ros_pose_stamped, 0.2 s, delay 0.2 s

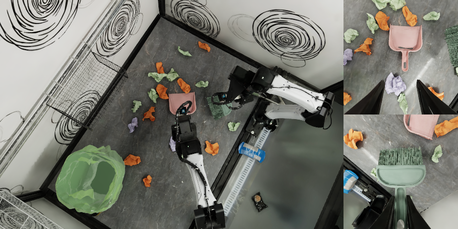R 173 -279 166, 11 13 -99, 73 -69 -1, 22. L 316 -39 141, 27 -37 -89, -81 -59 0, 64. Camera 282 127 1224, 10 -17 -98, -86 -51 0
right_pose: {position: {x: 0.1731, y: -0.2786, z: 0.1661}, orientation: {x: -0.915, y: -0.394, z: -0.075, w: 0.037}}
right_gripper: {position: 0.0219}
left_pose: {position: {x: 0.3163, y: -0.0387, z: 0.1407}, orientation: {x: 0.866, y: -0.443, z: 0.208, w: 0.105}}
left_gripper: {position: 0.0640}

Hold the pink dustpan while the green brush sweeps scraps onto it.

right_pose: {position: {x: 0.1666, y: -0.2901, z: 0.1594}, orientation: {x: -0.901, y: -0.424, z: -0.060, w: 0.069}}
right_gripper: {position: 0.0000}
left_pose: {position: {x: 0.3208, y: -0.0610, z: 0.1376}, orientation: {x: 0.864, y: -0.442, z: 0.218, w: 0.098}}
left_gripper: {position: 0.0635}
